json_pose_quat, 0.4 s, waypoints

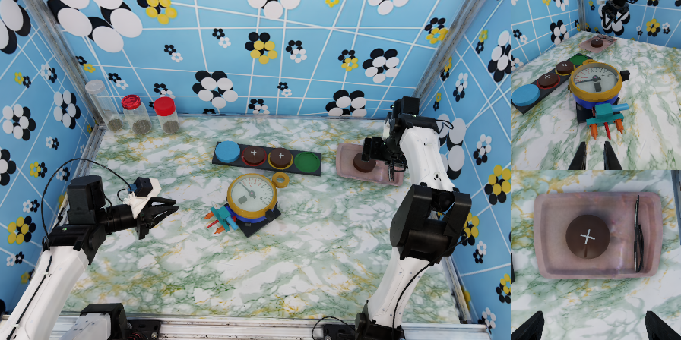R 463 -395 135, 33 -7 -94, -20 -98 0, 86. L 254 172 215, 44 -84 -33, -89 -46 0, 15. Camera -93 -31 884, 56 1 -83, 2 -100 1
{"right": {"position": [0.463, -0.395, 0.135], "rotation": [0.019, 0.981, -0.098, 0.169], "gripper": 0.086}, "left": {"position": [0.254, 0.172, 0.215], "rotation": [0.301, 0.698, -0.422, 0.495], "gripper": 0.015}}

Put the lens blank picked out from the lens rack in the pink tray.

{"done": true}
